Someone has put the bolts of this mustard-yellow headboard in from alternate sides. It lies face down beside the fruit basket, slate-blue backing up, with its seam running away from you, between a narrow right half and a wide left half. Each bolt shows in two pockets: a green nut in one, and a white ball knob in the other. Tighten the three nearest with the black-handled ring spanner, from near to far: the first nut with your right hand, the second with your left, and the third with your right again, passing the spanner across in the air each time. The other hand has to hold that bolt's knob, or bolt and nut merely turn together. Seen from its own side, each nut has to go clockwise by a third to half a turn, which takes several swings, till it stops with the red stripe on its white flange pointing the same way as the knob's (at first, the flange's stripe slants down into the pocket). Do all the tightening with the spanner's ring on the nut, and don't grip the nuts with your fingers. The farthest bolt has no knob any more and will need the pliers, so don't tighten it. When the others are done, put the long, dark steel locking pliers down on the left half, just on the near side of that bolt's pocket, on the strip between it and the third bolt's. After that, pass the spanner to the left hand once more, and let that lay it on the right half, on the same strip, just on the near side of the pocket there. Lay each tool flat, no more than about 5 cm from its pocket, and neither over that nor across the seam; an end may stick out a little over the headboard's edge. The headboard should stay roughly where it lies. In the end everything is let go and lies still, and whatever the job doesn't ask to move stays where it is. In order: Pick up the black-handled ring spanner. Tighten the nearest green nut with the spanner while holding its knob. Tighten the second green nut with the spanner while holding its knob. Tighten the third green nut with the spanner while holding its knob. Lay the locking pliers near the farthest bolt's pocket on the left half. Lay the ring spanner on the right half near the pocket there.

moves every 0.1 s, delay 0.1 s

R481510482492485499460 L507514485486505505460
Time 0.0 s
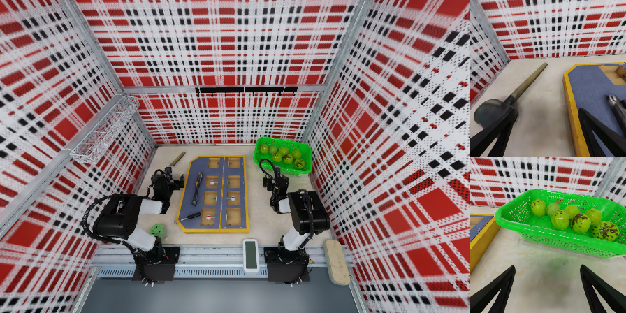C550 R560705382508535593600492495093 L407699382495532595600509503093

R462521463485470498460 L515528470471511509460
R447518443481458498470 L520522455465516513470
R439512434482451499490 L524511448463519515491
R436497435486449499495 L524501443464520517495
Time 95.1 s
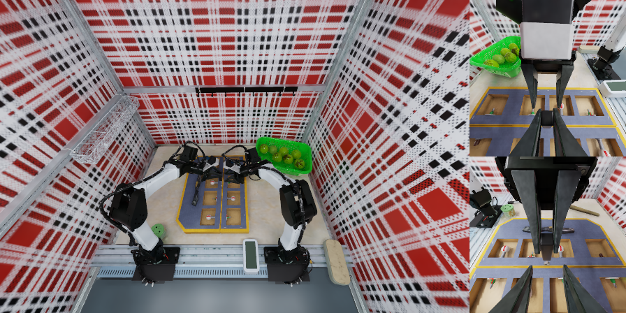C550 R484682366411546501500497600042 L482673364591542500500500400016

R475524504497502500500
R480518503497502500500
R485513502498501500500
R493501504499501501500
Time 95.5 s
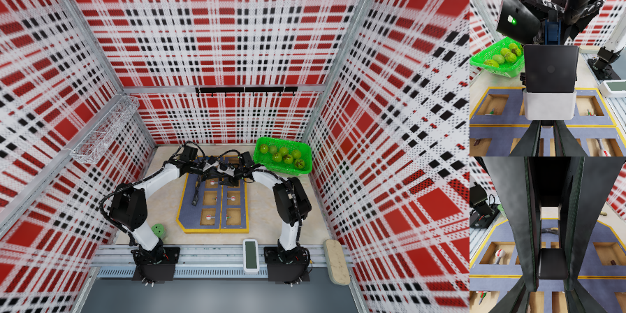C550 R477688365412547500499499600042 L482673364591542500500500400016

R498492505501501501500
R501492505
R500492505
R500492505
R501492505
R500492505
R501492505
R500492505
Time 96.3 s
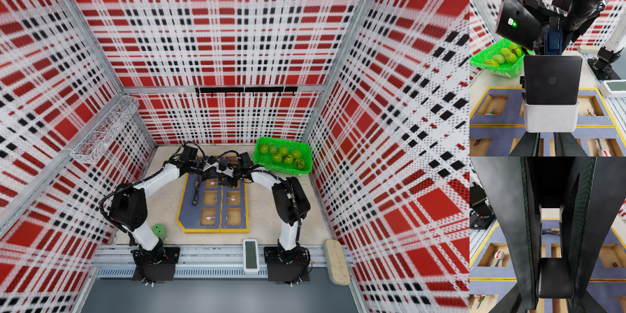C550 R477688365412547500499499600042 L482673364591542500500500400016

R500494504
R500496502
hold
hold
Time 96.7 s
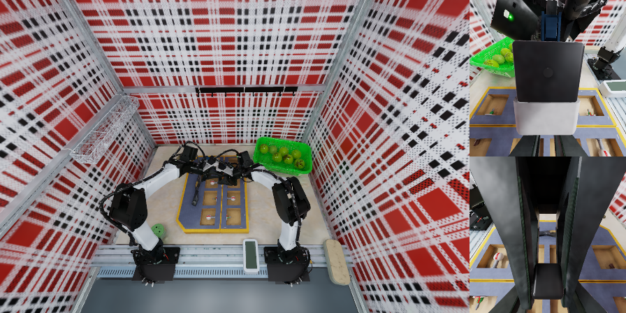C550 R476687366411546500499498600042 L482673364591542500500500400016

R501499500500500501460
R501499500500500501460
R500499500500500501480
R500499500500500501485
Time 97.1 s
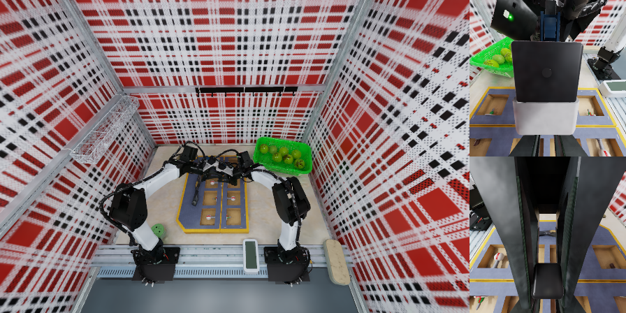C550 R476687366411546500500499600015 L482673364591542500500500400016

R500499500500500501485
R500500500500500501485
hold
hold
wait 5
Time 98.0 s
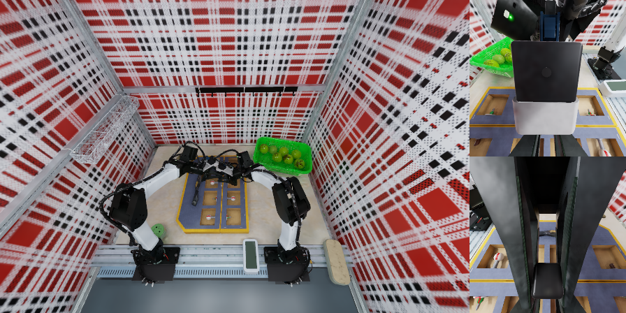C550 R476687366411546500500499600015 L482673364591542500500500400016

hold
hold
L498494498501501499531
L496488495501502499531
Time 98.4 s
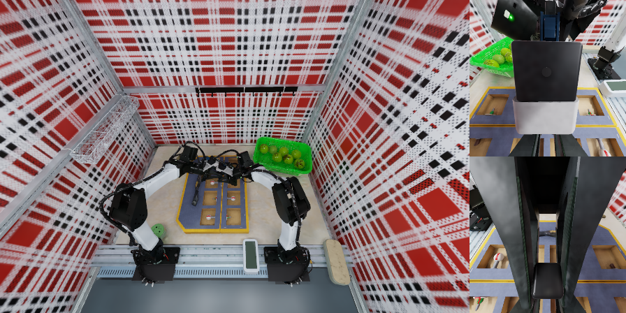C550 R476687366411546500500499600016 L482673364591542500500500400018

R502503498498499499490 L485487492502503500525
R502508494496497497490 L474488491502503502500
R513505496495495497490 L462518507502502509500
R524500500495493497490 L457548521502501515500
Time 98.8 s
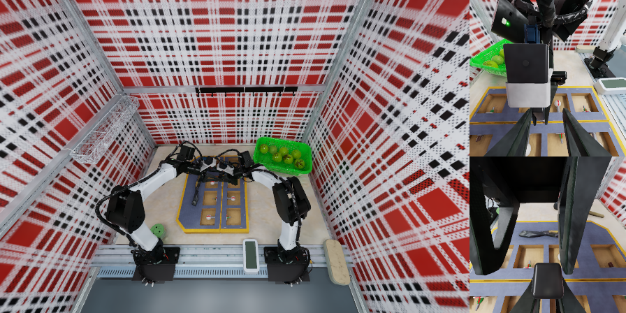C550 R477687366411545500500500600016 L478671362591542499499502400045

R537500517500494499490 L460571529501501519500
R543506528502495500490 L462588531500500521500
R539533527501497499490 L464587529499500522500
R531554522499498498490 L465580529501500521500
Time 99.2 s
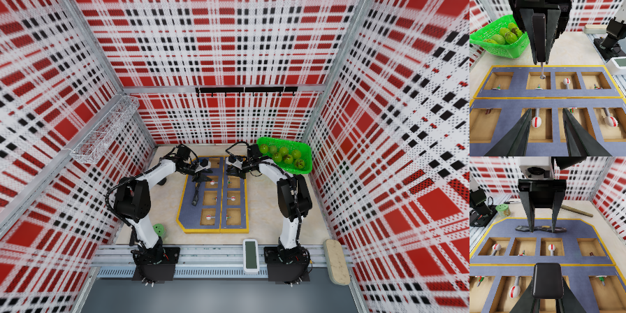C550 R490683376410544503501496600016 L466688370584554500499502400045

R511560509497498497490 L471565526500500517500
R492557499497497498490 L476555521499500513500
R485542492496497498490 L486533511499500508500
R484530490495497497490 L494515503499500504500
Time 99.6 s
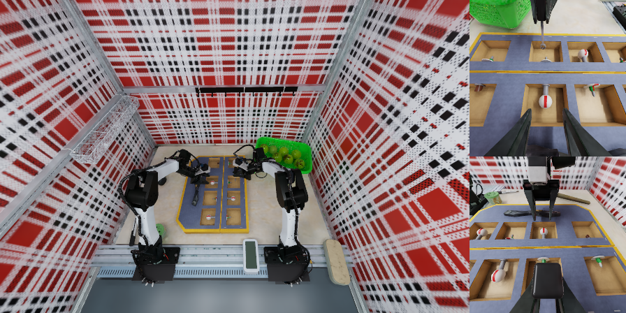C550 R495699380411545503502498600016 L458707377576565500500500400045

R489512494497498498490 L497507501
R495503497499498498490 L497506500
R498504498 L497506500
R498504498498499498490 L497506500499500503500
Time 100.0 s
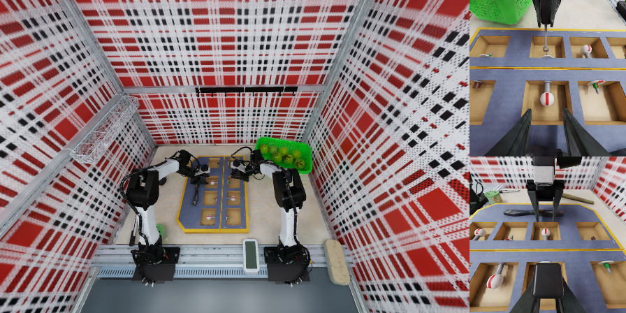C550 R493699380411545502501498600016 L458707378576565500500501400045

R498504498498499498490 L497507499498500503500
R498504498498499498490 L497506499498500503500
R498504497499499498490 L497506499
R498504498499499498490 L498505500
R498504498 L499505500
R498504498 L499504500
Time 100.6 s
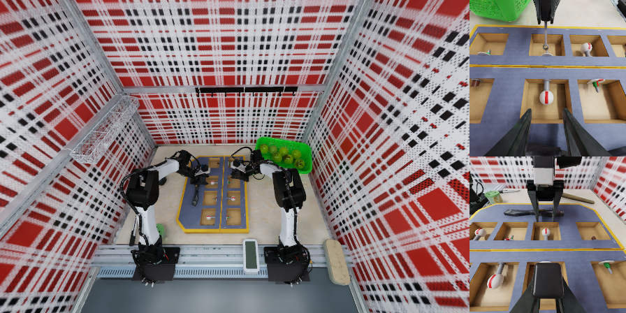C550 R494699379411545502501499600016 L458708377575566500500500400045

R498505498 L500505500
R499505498 L500504500
R499505499 L500503500
R500504500
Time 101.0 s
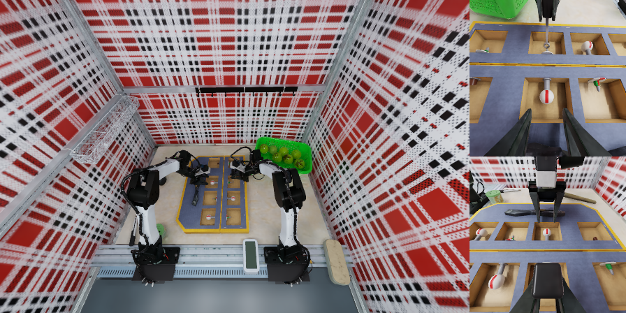C550 R493699379411546501501499600016 L458709377574567499500499400045

R500503501
R500503500
R500502500
hold
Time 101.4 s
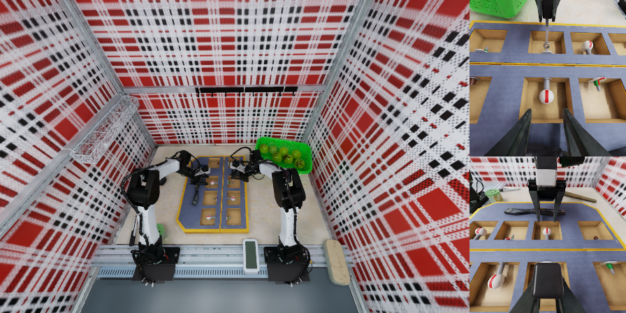C550 R493700379411546501501499600016 L458709377574567499500499400045

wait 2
R499499498499499501490 L503507504501499505500
R498498497498498502490 L506516507501497511500
R496498498499499501490 L511522508501497515500
R495498500 L517525506501497517500
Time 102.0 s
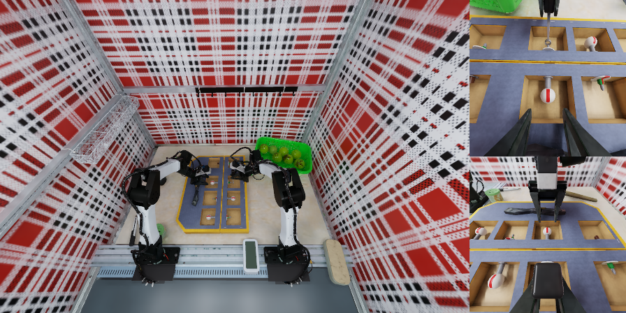C550 R493701379412547500500500600016 L459712378569572500500500400045

R494497500500500501490 L517520504500498514500
R495497502 L514515503500498510500
R494498503501501500490 L507506504501498505500
R494499503 L501500502501498502500
